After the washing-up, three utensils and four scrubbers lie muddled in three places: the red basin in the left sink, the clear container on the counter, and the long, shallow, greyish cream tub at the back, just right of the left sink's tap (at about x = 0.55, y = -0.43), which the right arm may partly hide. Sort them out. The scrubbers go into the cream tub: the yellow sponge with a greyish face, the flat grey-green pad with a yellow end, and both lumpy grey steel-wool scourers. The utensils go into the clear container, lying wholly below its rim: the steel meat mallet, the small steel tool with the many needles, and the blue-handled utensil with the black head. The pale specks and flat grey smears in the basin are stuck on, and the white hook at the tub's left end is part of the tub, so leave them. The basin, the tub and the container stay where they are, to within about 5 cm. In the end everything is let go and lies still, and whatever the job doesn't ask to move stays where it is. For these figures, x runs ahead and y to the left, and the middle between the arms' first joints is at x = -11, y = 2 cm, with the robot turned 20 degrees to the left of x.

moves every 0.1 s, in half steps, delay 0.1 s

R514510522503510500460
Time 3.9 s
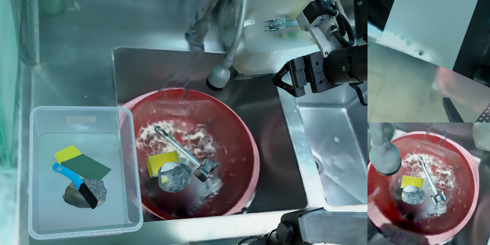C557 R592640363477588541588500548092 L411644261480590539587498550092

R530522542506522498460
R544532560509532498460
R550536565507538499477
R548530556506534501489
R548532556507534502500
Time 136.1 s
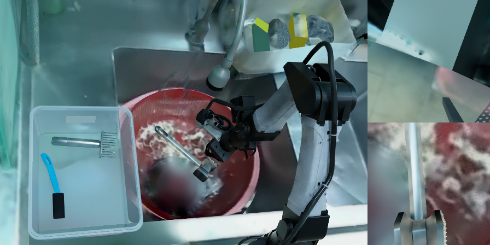C557 R596763376482597518563497578034 L411644261480590538587498550092

R491526489494492502500
R493522491497492502500
R493522491497494502500
R493522488494494502500
R493524485494494502500
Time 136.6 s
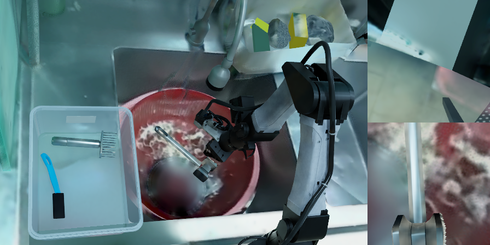C557 R596764376482597518562497579034 L411644261480590538587498550092

R493518488494494502500
R494510492
R496502498
hold
hold
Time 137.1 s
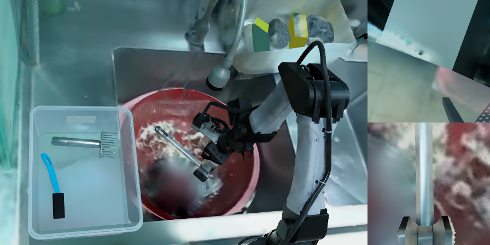C557 R595767375480597515559500580034 L411644261480590538587498550092

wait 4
R494530502
R486558505499500498500
R488550504
R488552507499502498500
R487558520
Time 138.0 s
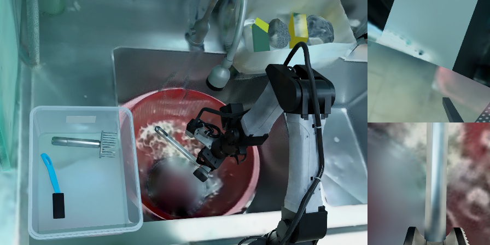C557 R593775373480597511557502582034 L411644261480590538587498550092

R490554520503506498500
R492554509500506497500
R491552515500506497500
R493544518503506498500
R497532512502506496500
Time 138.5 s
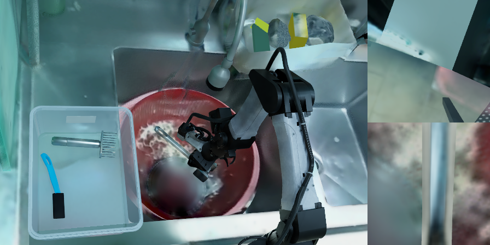C557 R590787376480597511558502582034 L411644261480590538587498550092

R501520507502506496500
R503512510503506498500
R505506509503504498466
R506502508503504498466
R506500505503504498479
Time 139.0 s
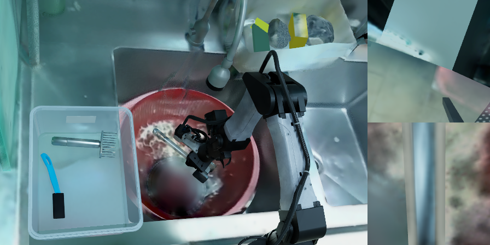C557 R589791376480597511558502582022 L411644261480590538587498550092

R506500505503504498479
R506500505502504496479
R506500505
R506500505
R507480502
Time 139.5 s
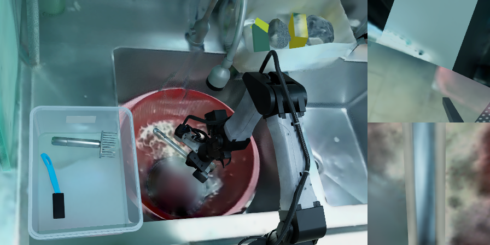C557 R589791376480597512558502581022 L411644261480590538587498550092

R508460501
R510432500
R506404508
R499390528510502503490
R498394534511500504490
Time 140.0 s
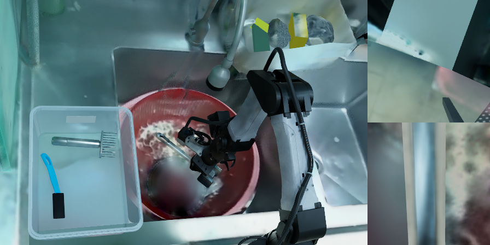C557 R591784372483598508559503581022 L411644261480590538587498550092

R502414522508500504490
R504428512
R505450506
R503462510
R501468514
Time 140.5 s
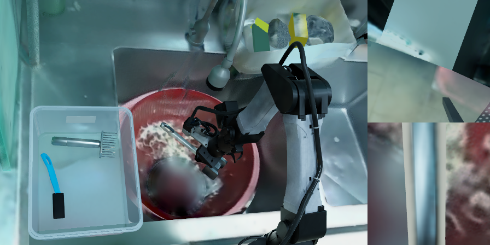C557 R591774374483598511559502581022 L411644261480590538587498550092

R501470514
R499470516
R498474517
R496482511
R497492500
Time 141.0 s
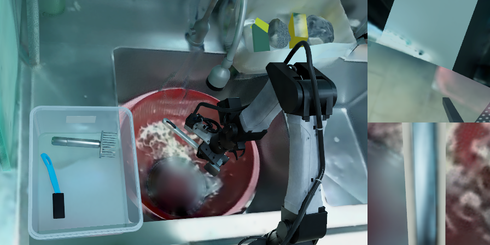C557 R592771376482598513560500580022 L411644261480590538587498550092

R499500496
R499502496
hold
hold
hold
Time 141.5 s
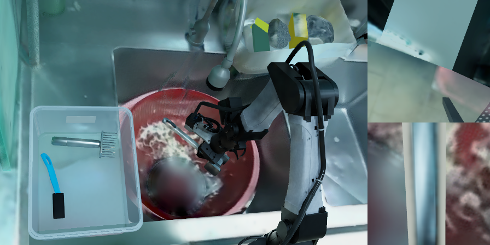C557 R591770375481597513559501581022 L411644261480590538587498550092

R493476485503504500490
R488452469506506501490
R476422456510508503490
R467404457512510503490
R463394453512514503490
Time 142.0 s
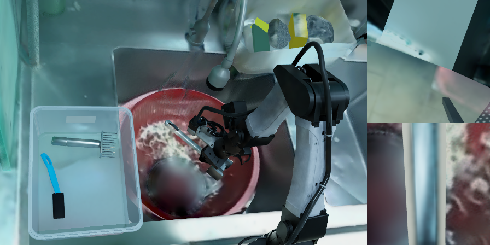C557 R590761368480597515560500580022 L411644261480590538587498550092

R466394453512518503490
R469396450512520503490
R471398449510520503490
R473404455508520501490
R472410466511520501490
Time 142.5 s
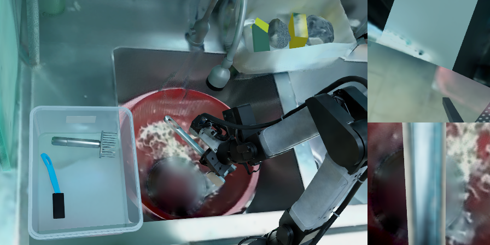C557 R582737356477595523563497577022 L411644261480590538587498550092

R473420475511520501490
R476426476508520501490
R476430478507520499490
R472428484510520500490
R461418492512520503490
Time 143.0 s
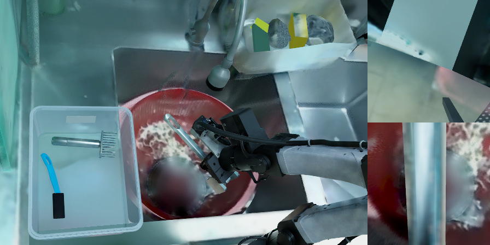C557 R577721346477594525567496574022 L411644261480590538587498550092

R450406504516520505490
R436396509518520507490
R432394507518520507490
R422390504515520506490
R414388503515522506490
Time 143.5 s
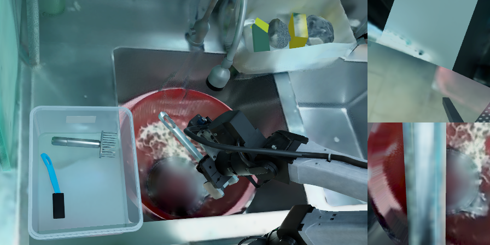C557 R569706338480594527569494572022 L411644261480590538587498550092

R400388504514522505490
R392396505511522501490
R387408504509520498490
R381414503507518499490
R385428505507516499490
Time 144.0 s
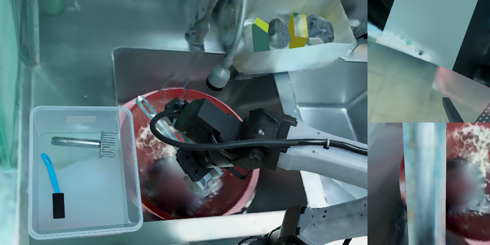C557 R551686334484594528572492569022 L411644261480590538587498550092

R392442505507514499490
R402454505507514499490
R403462499506512498490
R402466495506510498490
R404472493506508498490
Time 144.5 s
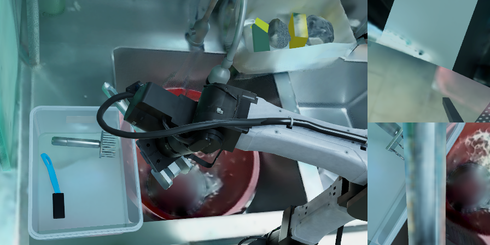C557 R532676331489596526575491566022 L411644261480590538587498550092

R407486484507508499490
R409498474507506499490
R413508466506506498490
R427530465506506498490
R439552466507506499490
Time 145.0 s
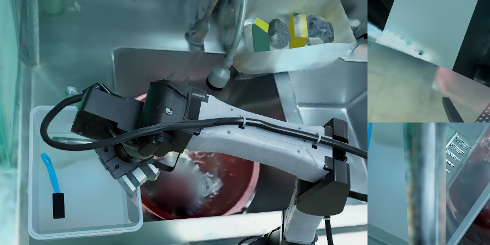C557 R517675324492597524574490566022 L411644261480590538587498550092

R449562466507506499490
R460574478508506501490
R477590490509506498490
R493588501509506493490
R501592504510504490490
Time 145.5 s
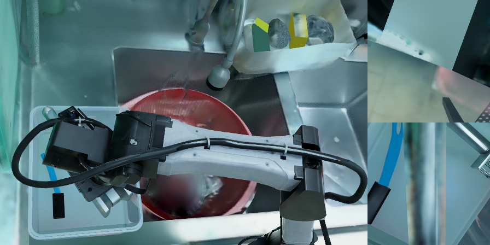C557 R509686318489597523575493565022 L411644261480590538587498550092

R498588504509504493490
R501586504509504493490
R504566505509502493490
R501558504509502493490
R499552506511502494490
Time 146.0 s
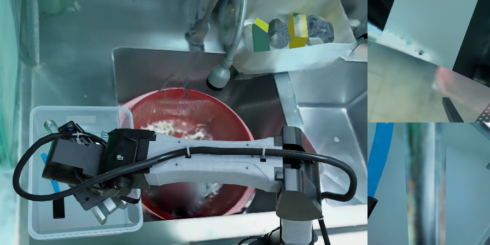C557 R509698318490597523576492565022 L411644261480590538587498550092

R496554505511502494490
R501554504509502493490
R501550504509502493490
R501546504509502493490
R501544504509502493490
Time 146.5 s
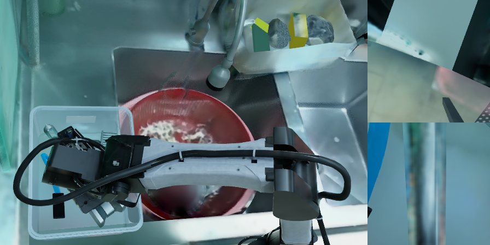C557 R509703318490597523576492565022 L411644261480590538587498550092

R501544504509502493490
R501544504509502493490
R501540504509502493490
R501534504511502494490
R501528504511502494490
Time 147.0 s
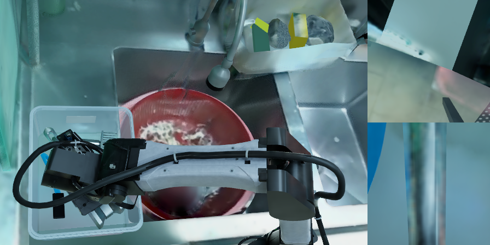C557 R509707318490597523576492565022 L411644261480590538587498550092

R501526504511502494490
R501524504511502494490
R501524504511502494490
R501520504509502495490
R499512506506502498490
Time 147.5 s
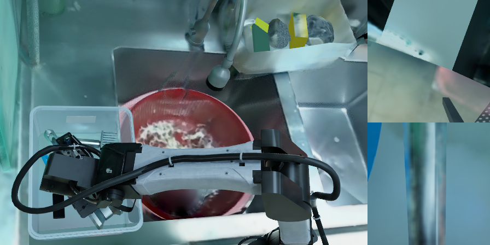C557 R509709318492596525576489564022 L411644261480590538587498550092

R499504506
hold
hold
R500500500499500498514
R500502500499500498512
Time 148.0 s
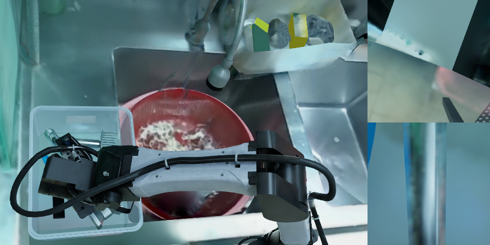C557 R509710319493596528576487563022 L411644261480590538587498550092

R500500500500500500510
hold
hold
hold
R501474494
R503446490
